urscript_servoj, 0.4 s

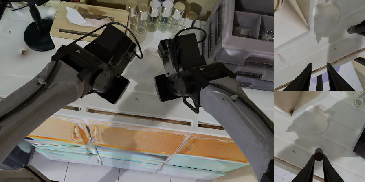R joints 24 88 61 -39 1 -1, 321 -71 45, 36 16 -92, 42 -91 0, 22. L joints -28 83 63 -50 0 -1, 284 77 68, 30 -15 -94, -45 -89 0, 40. Camera 2 12 706, 40 0 -92, 12 -99 6
servoj([0.4252, 1.5345, 1.0669, -0.6810, 0.0152, -0.0092]) # right
rq_move(195) # right
servoj([-0.4856, 1.4448, 1.0976, -0.8774, 0.0060, -0.0146]) # left
rq_move(145) # left

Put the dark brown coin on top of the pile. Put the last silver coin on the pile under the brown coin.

servoj([0.4252, 1.5413, 1.0536, -0.6581, 0.0094, -0.0069]) # right
rq_move(212) # right
